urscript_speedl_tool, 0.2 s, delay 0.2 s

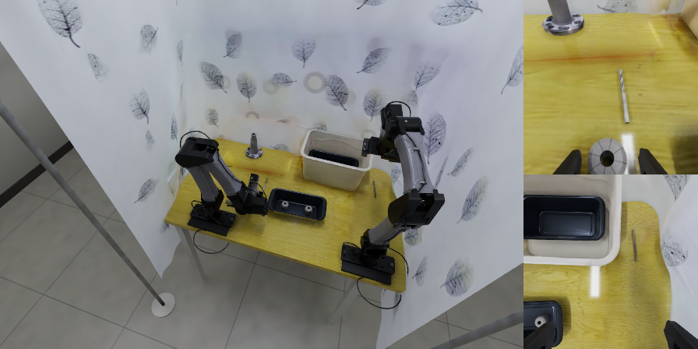R 445 688 738, 14 89 43, 96 -1 -29, 92. L -23 958 781, 28 48 83, 95 0 -32, 49. Camera 998, 0 73 68, 100 0 0

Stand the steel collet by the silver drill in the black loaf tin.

speedl(in_tool([0.000, 0.000, 0.000, 0.00, 0.00, 0.00]), a=5) # right
rq_move(0) # right
speedl(in_tool([0.008, -0.004, -0.023, -0.02, -0.29, 0.11]), a=5) # left
rq_move(116) # left
